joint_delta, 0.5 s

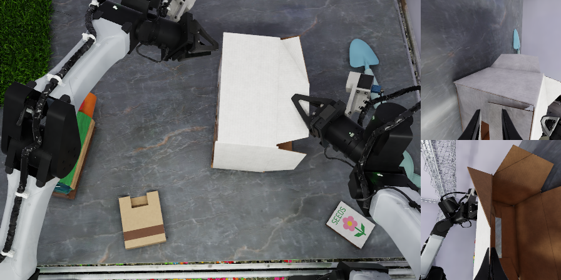R joints -4 72 26 26 -42 61, 348 -215 159, 74 62 -25, -1 -37 -93, 3. L joints -24 143 127 -38 47 -38, 495 -48 110, 8 -83 -55, -7 -55 83, 25. Camera 0 -2 850, 36 -6 -93, -2 -100 5

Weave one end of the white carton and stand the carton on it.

R501477523452503504497 L496350420363294598530
